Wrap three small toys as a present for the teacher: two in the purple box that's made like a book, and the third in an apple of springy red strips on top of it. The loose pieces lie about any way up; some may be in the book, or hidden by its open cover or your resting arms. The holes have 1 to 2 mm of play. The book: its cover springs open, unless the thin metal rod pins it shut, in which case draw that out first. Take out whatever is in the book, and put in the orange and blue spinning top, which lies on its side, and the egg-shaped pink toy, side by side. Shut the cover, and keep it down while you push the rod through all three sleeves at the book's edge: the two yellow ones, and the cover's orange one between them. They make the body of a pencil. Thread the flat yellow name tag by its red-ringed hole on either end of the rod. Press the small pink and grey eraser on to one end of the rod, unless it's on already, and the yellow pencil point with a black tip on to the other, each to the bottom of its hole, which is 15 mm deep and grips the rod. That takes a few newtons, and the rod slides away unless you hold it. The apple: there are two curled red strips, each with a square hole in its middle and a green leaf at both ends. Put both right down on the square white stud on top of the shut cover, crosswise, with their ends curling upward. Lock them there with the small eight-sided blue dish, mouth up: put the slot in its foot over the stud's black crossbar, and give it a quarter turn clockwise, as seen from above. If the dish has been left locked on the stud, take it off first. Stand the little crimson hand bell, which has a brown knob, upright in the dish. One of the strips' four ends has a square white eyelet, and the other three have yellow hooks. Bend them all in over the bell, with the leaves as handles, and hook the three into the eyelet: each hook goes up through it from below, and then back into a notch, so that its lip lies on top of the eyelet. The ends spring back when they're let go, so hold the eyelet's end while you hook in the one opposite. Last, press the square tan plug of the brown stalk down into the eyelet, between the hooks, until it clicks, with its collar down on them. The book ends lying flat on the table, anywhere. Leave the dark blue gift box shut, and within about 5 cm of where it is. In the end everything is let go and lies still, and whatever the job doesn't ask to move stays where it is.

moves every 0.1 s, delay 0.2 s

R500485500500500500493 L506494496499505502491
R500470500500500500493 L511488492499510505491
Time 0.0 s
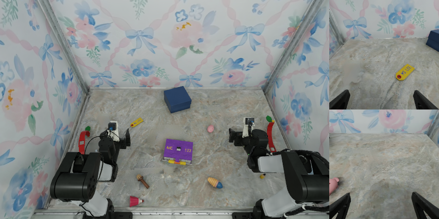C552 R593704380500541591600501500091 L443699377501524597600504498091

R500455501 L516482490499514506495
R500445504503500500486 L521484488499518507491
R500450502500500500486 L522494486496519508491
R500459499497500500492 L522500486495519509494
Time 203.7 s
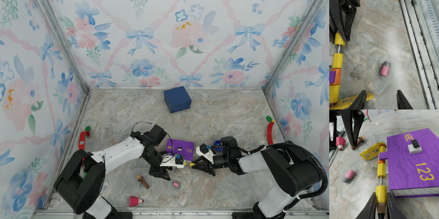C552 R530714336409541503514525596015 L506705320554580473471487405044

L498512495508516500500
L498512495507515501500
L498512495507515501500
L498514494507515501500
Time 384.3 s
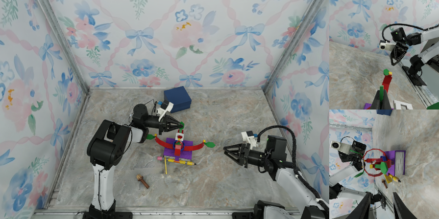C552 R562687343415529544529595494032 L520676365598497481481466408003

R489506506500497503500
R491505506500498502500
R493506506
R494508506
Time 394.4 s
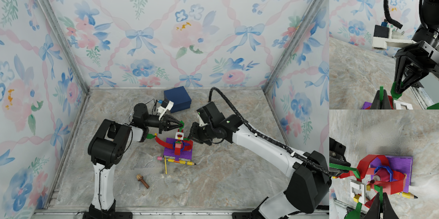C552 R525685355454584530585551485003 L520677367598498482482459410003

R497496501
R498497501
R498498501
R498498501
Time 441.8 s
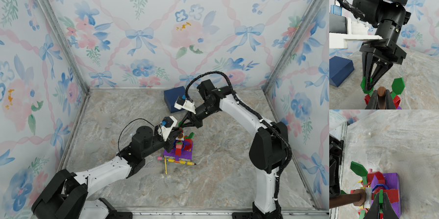C552 R515679367426565484513537592003 L516669356579517558559499420012

L500508500
L500508500
L501509500498501502500
L501509499498501502500
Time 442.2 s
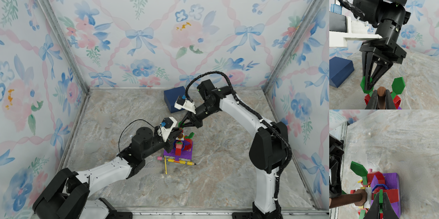C552 R515679367426565484513537592003 L516669356580515559559499420012

L501508499498501502500
L501508499498501502500
L501508499498501502500
L501508499498501502500
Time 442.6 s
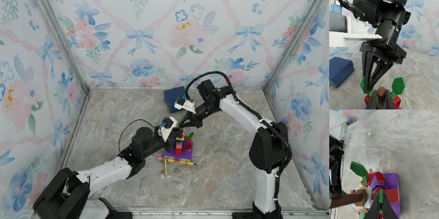C552 R515679367426566484514537592003 L516669356580515559559499419012

L500507499498500502500
L500507499497500502500
L500507499497500502500
L499507499497500502500
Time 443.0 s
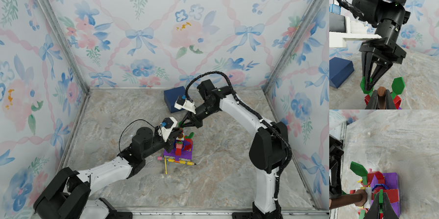C552 R515679367426566485514537592003 L516669356580515558559500419012

L499507499497500502500
L499506499498500502500
L500507499498500502500
L500506499498500502500
L499505499498500502500
L499503500498500502500
L499502500
L499500500
L500499500498500501514
L500498500498500501514
L500496500499500500510
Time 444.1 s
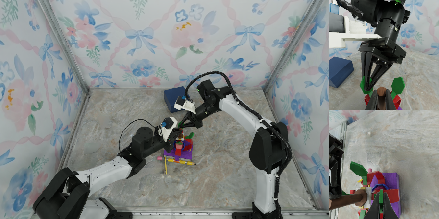C552 R515679367426566484513538592003 L516669356580517558559499419015

R501500504 L501483502504499496500
R501500504 L501477503506499495500
R501500504 L501475504507499494500
R501500504 L501474504507499494500
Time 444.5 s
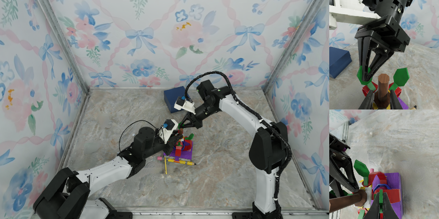C552 R515679366426565483513539591003 L515675355579526556559497419024

R501500503 L501474504507499494500
R501500503 L502474503507499494500
R501500503 L501475504507499494500
R501500503 L501477504507499495500
R501500503 L501481504505499496500
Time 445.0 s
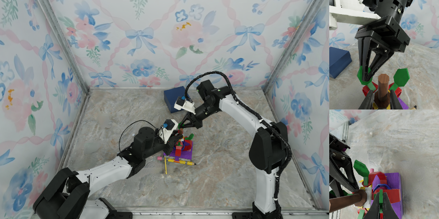C552 R515679366426565483513539591003 L515674355579524557559497419024

R500500503 L501489501503500497500
R500500503 L500497500
R500500503 L500503499
R500500503 L500505498
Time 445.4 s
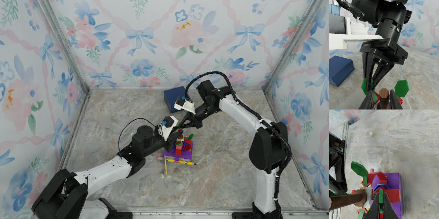C552 R515679366426565483513539591003 L516668356579517558559499420024

R500500503 L500506498
R500500502 L500506499
R500500502 L500506499
L500505498
L500505498
L500505498
L500505499
L500505499
L500505499
L500505499
L500505499
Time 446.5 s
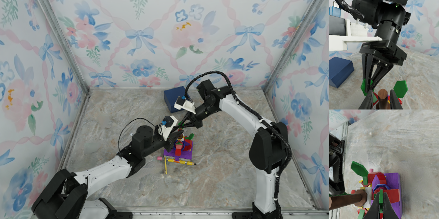C552 R515679367426565483513538592003 L516667356580516558559499419024

L500504499
L500503500
R500500500500500500521 L500502500
R500500500500500500521
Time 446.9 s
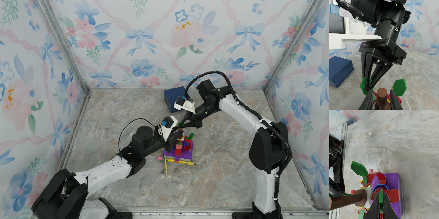C552 R515679367426565484513538592005 L516668356580517558559499419024

R500501500500500499516
R501502498
R502503497
R502504497
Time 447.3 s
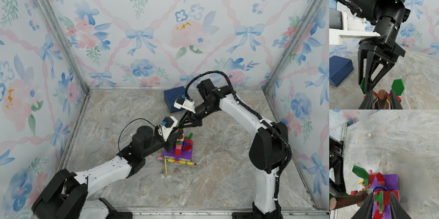C552 R515678368426565485513536592023 L516668356580518558559499419024

R502504497
R502504497
R502504498
R501503499
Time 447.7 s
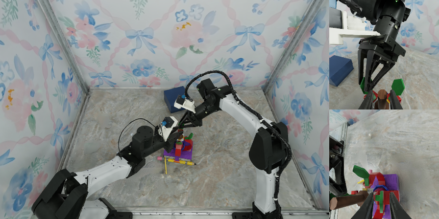C552 R515678367426565485513537592023 L516669356580518558559499419025

R501503499
R501503500
R500503500
R500503500
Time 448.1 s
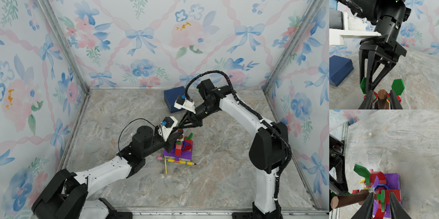C552 R515678367426566484513537592023 L516669356580518558559499419025

R500503500
R500502500
R500502500
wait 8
R505498502 L495496498
R510495504 L491492496501499500500
R514491504 L489488493502499499500
R515487505 L487484490503500498500
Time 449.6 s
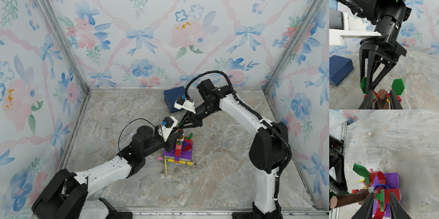C552 R515679366427566484514538592023 L516669355580518558559498419025

R517484506501501500500 L485486490
R517484505 L485489490
R522481503502501500500 L478493483496501506500
R527477502502503500500 L472497476492501511500
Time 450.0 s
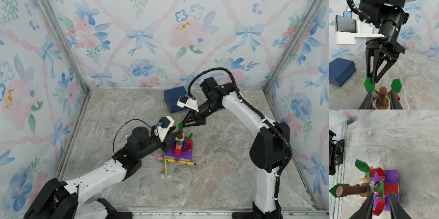C552 R519676368427567484515538591023 L512663353579515559560500420025

R537479501504506500500 L466501471488501516500
R541480499505507501500 L469503472488502517500
R538480496507506501500 L475507476488503517500
R531485497508505501500 L479515479488503515500
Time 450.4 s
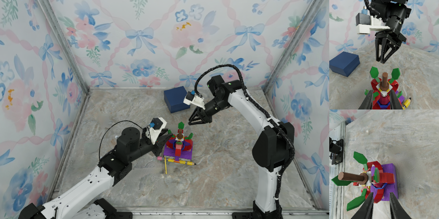C552 R529674369427567487521539589023 L502659347576525560562500421025

R524493498507503501500 L483516481489503513500
R520498499506503501500 L486511483492503510500
R518498501507502501500 L489503486495503508500
R515495502507502501500 L491498489497503506500
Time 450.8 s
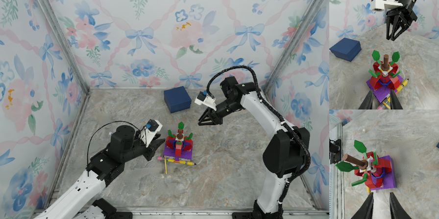C552 R538675367427568493526538589023 L496665342571543555562499421025

R512492502508501501500 L492495490498503504500
R511491502508501501500 L493495491499503503500
R512492501507502501500 L494494491499503502500
R512492501507502501500 L495493492500503502500
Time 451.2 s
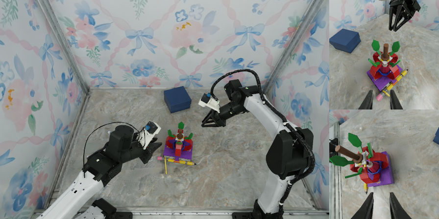C552 R540676368427568495528537589023 L493666340569549553562499421025

R511491501506501500500 L496492493500503502500
R508490502506501500500 L498491494501503501500
R506489501506500501500 L499490496501503500500
R505489501506500501500 L500490497502503499500
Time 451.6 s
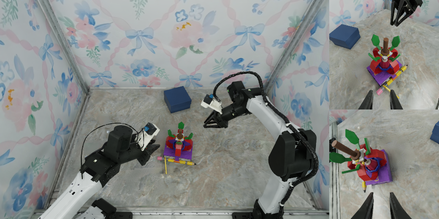C552 R542677368427568497530536589023 L492667338568552552561499421025

R505488500505500501500 L500489497502503499500
R504488500505500501500 L501489497503503499500
R504488500505500501500 L501490498502502499500
R504489500504500501500 L501494498
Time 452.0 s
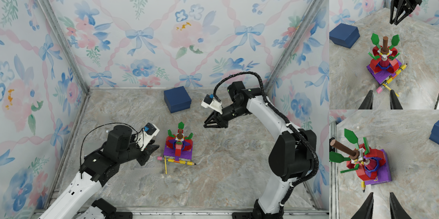C552 R543677368427568498530535589023 L491666338568552551560499420025

R502493500 L501498499
R500498500
hold
hold
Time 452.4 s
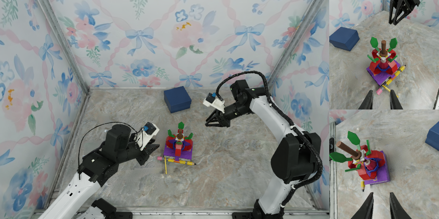C552 R544674368426568500530531590023 L492664338569551551559500420025

hold
hold
hold
hold
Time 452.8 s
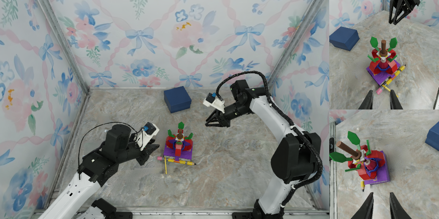C552 R544674368426568500529531590023 L492664338569551551559500420025

hold
hold
hold
hold
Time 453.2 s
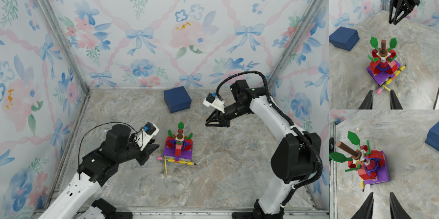C552 R544674368426568500529531590023 L492664338569551551559500420025

hold
hold
hold
hold
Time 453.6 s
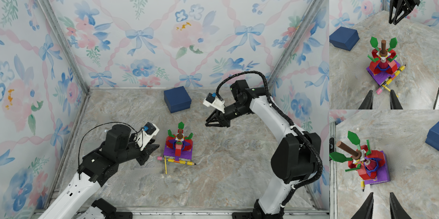C552 R544675368426568500530532590023 L492664338569551551559500420025

done
